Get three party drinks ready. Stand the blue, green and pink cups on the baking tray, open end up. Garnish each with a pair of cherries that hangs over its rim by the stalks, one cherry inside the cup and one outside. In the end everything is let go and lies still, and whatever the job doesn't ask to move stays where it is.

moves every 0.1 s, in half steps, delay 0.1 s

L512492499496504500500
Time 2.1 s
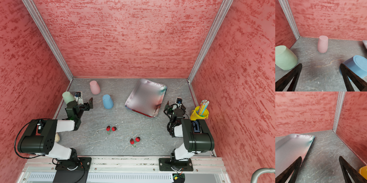C551 R575692381521519596598504478095 L409693388500527596600498501095

L524482498490508501500
L556458492478516504500
L584428494472526505500
L605446489461532508500
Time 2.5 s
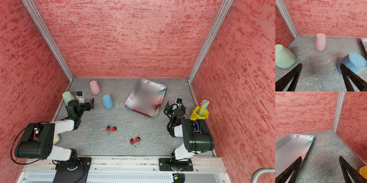C551 R575692381521519596598504478095 L414690388504533594600498496095

L610492479447536511500
L603562468437534514500
L593594463437532514500
L565590467451524513500
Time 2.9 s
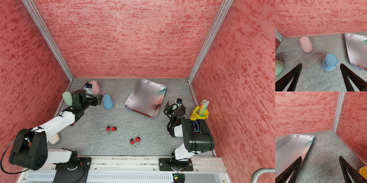C551 R575692381521519596598504478095 L430680388518545588598499480095

L546560475467516509500
L525520487484510504500
L514494501496506500500
L509486507
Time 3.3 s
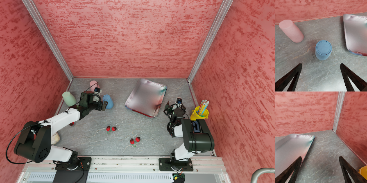C551 R575692381521519596598504478095 L438694383523565572596499471095

L507486507
L507486507
L507486509
L507488507
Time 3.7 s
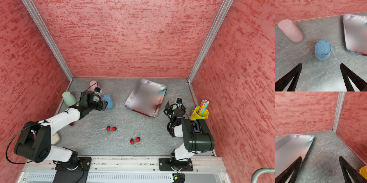C551 R575692381521519596598504478095 L438693383524565572595498470095

L505494506
hold
hold
hold
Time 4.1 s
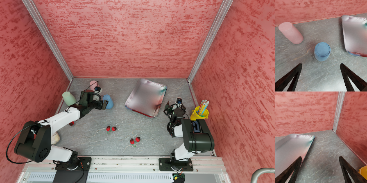C551 R575692381521519596598504478095 L439692384525564572595498469095

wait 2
L508518519
L518538540
L524558558
L527560568
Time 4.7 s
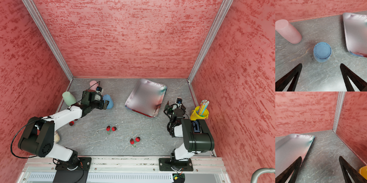C551 R575692381521519596598504478095 L440697387524567570595498469095

L523542566510498497500
L520524562514498497500
L515504549516498494500
L510498539514498497500
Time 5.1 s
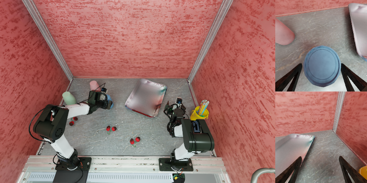C551 R575692381521519596598504478095 L443709394524569568595498468095

L505492526512498497500
L502490518508498497500
L501490512506498497500
L499492508506498497500
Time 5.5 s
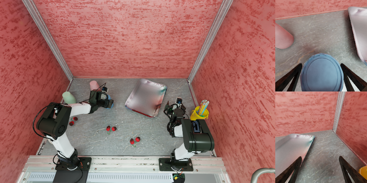C551 R575692381521519596598504478095 L444709397525567570595498468095

L499494506
L499496506
hold
hold
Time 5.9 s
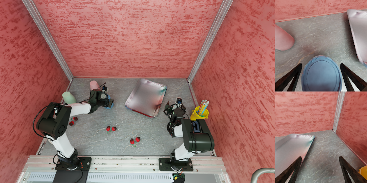C551 R575692381521519596598504478095 L445708398525565572595498468095

L498504498
L498506496
L498508496
L497508494
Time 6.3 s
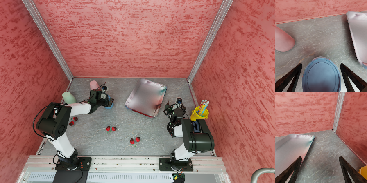C551 R575692381521519596598504478095 L445707399526564573595498468095

L497508494
L497508494
L498504496
hold
hold
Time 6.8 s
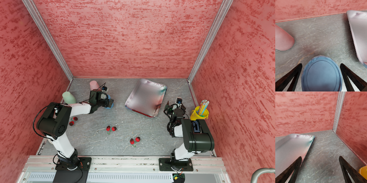C551 R575692381521519596598504478095 L445708398525564572595498468095

hold
L500500500500500502462
L500500500500500500462
L500500500500500500480
L498500500500498502486
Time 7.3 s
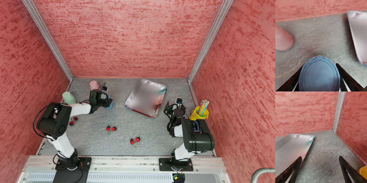C551 R575692381521519596598504478095 L445708398526564572595498468071

L500502500498500502486
L498500500500498502486
R492498499499498506500
R482494498499496512500
R459484496497490526500
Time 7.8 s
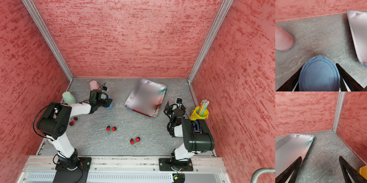C551 R575692381521519596598504478095 L445708398525564572595498468071

R439472496496486541500
R423468496493482551500 L498484500500500498490
R419472498490480557500 L498466500500500496490
R417480496486480562500 L510426497496498482490
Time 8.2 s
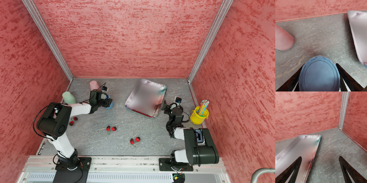C551 R566688380510522597597521486095 L445708398525564572595498469071

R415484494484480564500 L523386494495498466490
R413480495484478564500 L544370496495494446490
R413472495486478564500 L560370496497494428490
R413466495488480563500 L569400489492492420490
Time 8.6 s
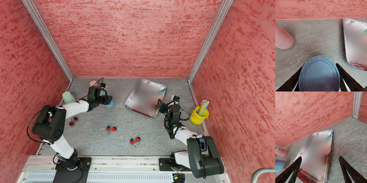C551 R554687380492529595588547493095 L447697397531563571595485473065

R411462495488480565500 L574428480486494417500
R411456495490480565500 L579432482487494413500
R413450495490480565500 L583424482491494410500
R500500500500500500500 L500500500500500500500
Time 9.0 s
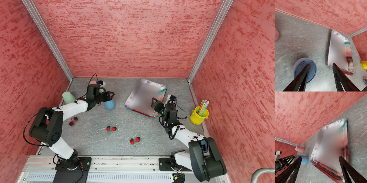C551 R542685379476530592573568497095 L454691396544556570587455482057

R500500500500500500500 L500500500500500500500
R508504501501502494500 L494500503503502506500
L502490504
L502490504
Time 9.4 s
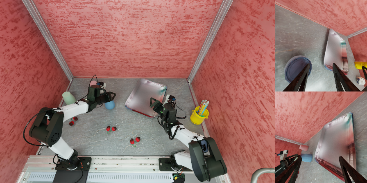C551 R538685378470530591567574498095 L457691395548555569583446485057

L500474502502502500515
L500458502504502500515
L483460490508508519508
L468460481516514535500
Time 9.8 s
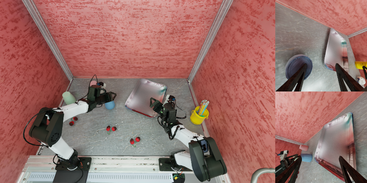C551 R538685378470530591567574498095 L457692394547556568583447486071

R502498502 L453470469523520552500
R502496502 L444482463526524562500
R502496502 L440502460523524564500
L440514460518522562500
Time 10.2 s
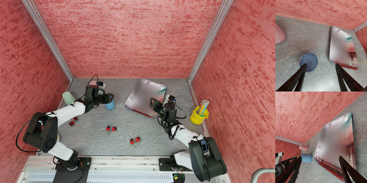C551 R538685378470530591568574498095 L451689390539560570592469475071

L451510471515518549500
L464500480512514537500
L477488490510510523500
L487484495509506513500
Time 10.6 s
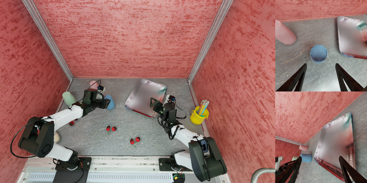C551 R538685378471530591568574498095 L445693385530565570594492467071

L492484497507504505500
L496486496504504502500
L498484496
L498484496
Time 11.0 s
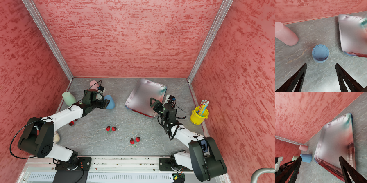C551 R538685378471530591568574498095 L444693385528566570594497465071

L498486498
L498490498
hold
L502502498
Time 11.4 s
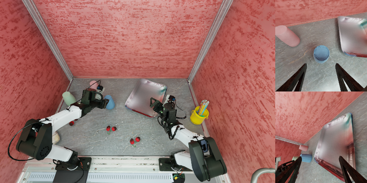C551 R538685378471530591568574498095 L443691385528564571594498465072

L504502498
hold
hold
hold
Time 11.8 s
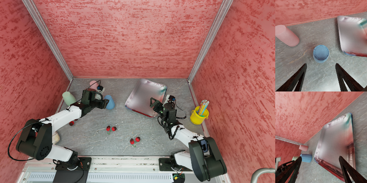C551 R538685378471530591568574498095 L443691385529564571593497464072

L508522517500500500523
L514544535500500500523
L514544537502500500512
L516548541
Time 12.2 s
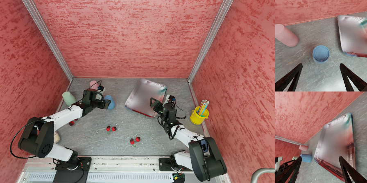C551 R538685378471530591568574498095 L444695386529565570593497464093

L517532545506498499500
L519528546508498497500
L516518539506498499500
L516506539510498497500
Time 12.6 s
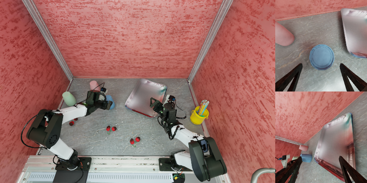C551 R538685378471530591568574498095 L445703389528568568593497464094

L516496541512498497500
L516498543510498497500
L516502539510498497500
L514500537508498497500
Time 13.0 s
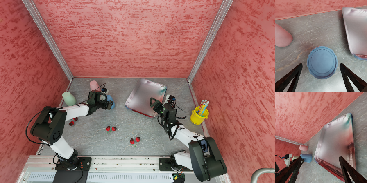C551 R538685378471530591568574498095 L446706392528567569593497464094

L514500535508498499500
L514502535508498499500
L513500533508498499500
L511496529508498497500
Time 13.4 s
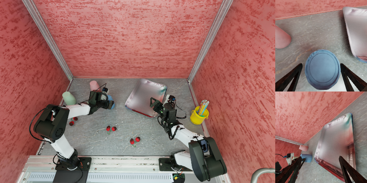C551 R538685378471530591568574498095 L446707394528567569593497464094

L511492527508498497500
L511490525508500497500
L510492523506500499500
L510492521506498499500
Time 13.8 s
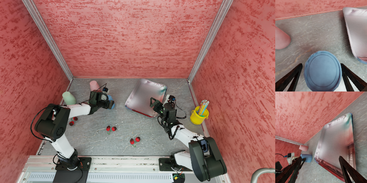C551 R538685378471530591568574498095 L447708395529566569593497464094

L510494521
L508496517
L505496510
L503496506
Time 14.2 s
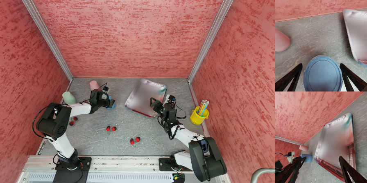C551 R538685378471530591568574498095 L447707397529565570593497464094

L502496502
hold
hold
hold
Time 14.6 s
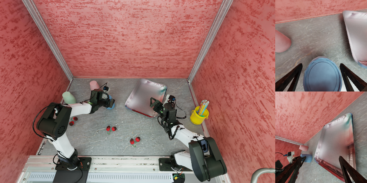C551 R538685378471530591568574498095 L448707398528564571594498465094

hold
hold
L500502500500502500463
L500500500500502500463
L500500500500502500480
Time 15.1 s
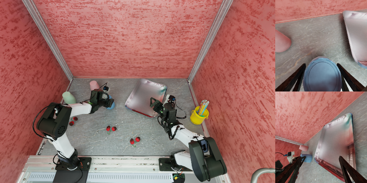C551 R538685378471530591568574498095 L448707398528564571594498465073

L498502498500500500489
L498502498500500500489
L498502498500500500489
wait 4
R494498499498498504500 L502478502500502498490
R486494497499496508500 L502456504499502494490
R470486497496492522500 L512416503498500480490
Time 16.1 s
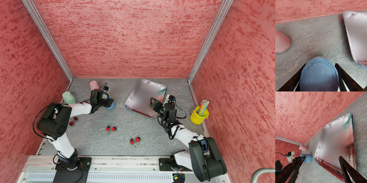C551 R538685379471529591567574498095 L448707398528564571594497465069

R453482495493488533500 L522378500497498466490
R439476494492486543500 L536368498495492446490
R433474493491484547500 L546382493491490433490
R431476493489482551500 L553418485482488423490
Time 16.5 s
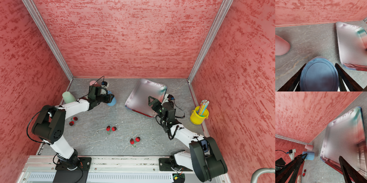C551 R532681378463525589557582500095 L452693399537559571593483466069

R433480495487482552500 L556442480478490420490
R433482495487482552500 L562440482482488417490
R431480493487482552500 L567430485485488415490
R431474493489482553500 L567428483487488413490
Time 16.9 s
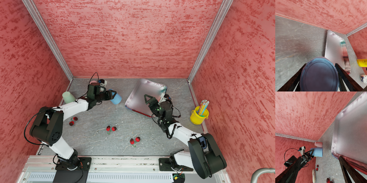C551 R522678378451519585537593501095 L459688397551552569583448478069

R431472495489482553500 L569420485491490410490
R437472494491484549500 L567416487493488410490
R441472496491484547500 L565412489493488410490
R455476496492488537500 L565412491493488410490
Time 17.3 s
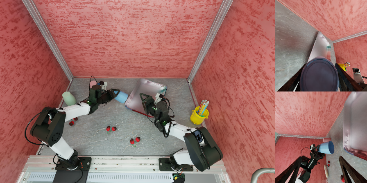C551 R511674377441509580515599500095 L468682395562535570558419489069

R468484497493490529500 L562418494491488412490
R482492498494494519500 L554432497490488419490
R488502497495494513500 L546440497490486423490
R490508499495496507500 L530448499494488438490
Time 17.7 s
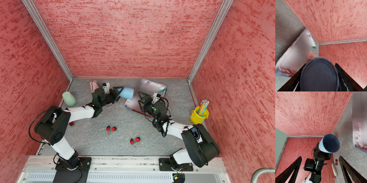C551 R507671377438502578503600499095 L478675393568516571527404496069

R490512499494496505500 L516454500497488452490
R492516499494496503500 L502462504499490468490
R492516499494496501500 L496472504502492480490
R494514497494496501500 L496484502501496488490
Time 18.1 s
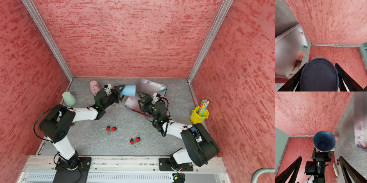C551 R507671377437501578500600499095 L483669393566502575503400501069

R496508496 L498490500501498492490
R498508498 L500494498
R498508498 L500496498
R500506500
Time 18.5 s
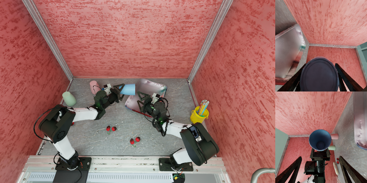C551 R506671377436501577499600498095 L482668393565500576499400500069

R500504500
R502504500
R502504500
R502504500
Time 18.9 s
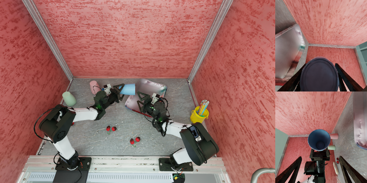C551 R506672377436502577499600497095 L482668393565499576498400500069

R502504500
R502504500
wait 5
R484494526
R473488547500498498500
R471486549
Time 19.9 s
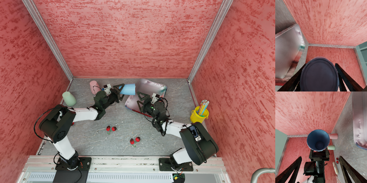C551 R505672378436503577500600496095 L482668393565499576498400500069

R468486545
R470492537
R468498539
R477496526
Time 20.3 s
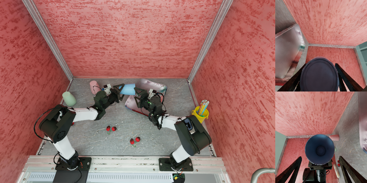C551 R500671386435503576500600496095 L482668393565499576498400500069

R480494522
R482494520
R480496524
R484498522
